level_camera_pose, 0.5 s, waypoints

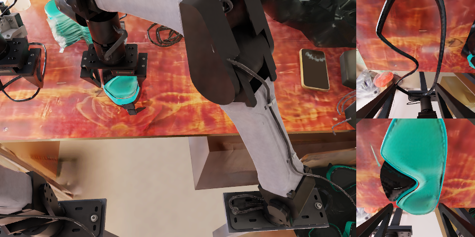R -123 478 369, 0 100 -1, 100 0 4, 92. L -315 426 320, 0 100 -1, 100 0 8, 79. Camera 558, 3 87 49, 100 -3 0
R469620342500600499600500504092 L421606330500600499600500508079

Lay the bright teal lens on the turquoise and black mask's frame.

R478609339500600499600500503092 L423607331499600499600501508074
